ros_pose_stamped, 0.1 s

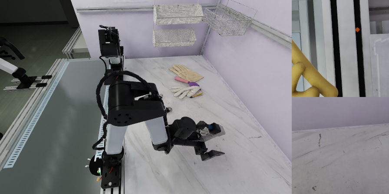R 435 -302 105, 97 -10 -20, -11 -99 -2, 95. L 2 487 65, 3 44 -90, 100 -6 0, 41. Camera 126 -501 615, 7 68 -73, 99 -10 0
right_pose: {position: {x: 0.4351, y: -0.3021, z: 0.1046}, orientation: {x: 0.774, y: -0.049, z: 0.631, w: 0.027}}
right_gripper: {position: 0.0954}
left_pose: {position: {x: 0.0017, y: 0.4867, z: 0.0651}, orientation: {x: -0.710, y: -0.667, z: -0.164, w: 0.155}}
left_gripper: {position: 0.0411}

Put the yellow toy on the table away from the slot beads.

right_pose: {position: {x: 0.4352, y: -0.3021, z: 0.1047}, orientation: {x: 0.773, y: -0.049, z: 0.631, w: 0.027}}
left_pose: {position: {x: 0.0040, y: 0.4855, z: 0.0655}, orientation: {x: -0.712, y: -0.665, z: -0.165, w: 0.153}}
left_gripper: {position: 0.0299}
